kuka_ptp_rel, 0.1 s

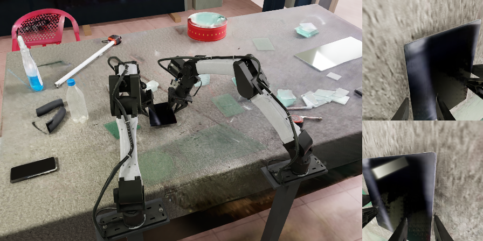R joints 30 144 125 -54 -18 39, 456 21 38, 10 42 -90, -9 -90 -43, 30. L joints -13 142 123 -67 26 -2, 465 114 40, -3 -43 -90, -21 -88 43, 31. Camera -571 351 891, 72 -26 -65, -34 -94 0

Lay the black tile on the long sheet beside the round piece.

R: PTP_REL {A1 0.28, A2 -1.24, A3 -1.14, A4 0.02, A5 -0.28, A6 -0.04}
R: GRIP(30.0)
L: PTP_REL {A1 -0.33, A2 -1.39, A3 -1.57, A4 0.13, A5 0.17, A6 -0.40}
L: GRIP(30.0)
